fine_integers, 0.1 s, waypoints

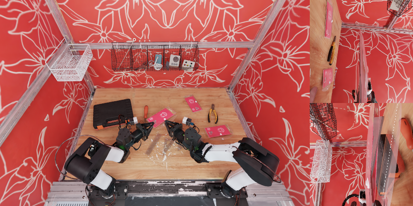R 302 -8 168, 78 61 -10, -8 -6 -99, 18. L 302 78 157, 65 -76 -2, 8 5 100, 8. Camera -133 58 875, 64 0 -77, 0 -100 -1
30238,-847,16848,-15454,7544,-6759,1770,30198,7792,15732,14814,6274,4802,850

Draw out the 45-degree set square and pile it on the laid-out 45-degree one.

30304,-803,16501,-15470,7629,-6783,958,30154,7777,15641,14864,6287,4846,336
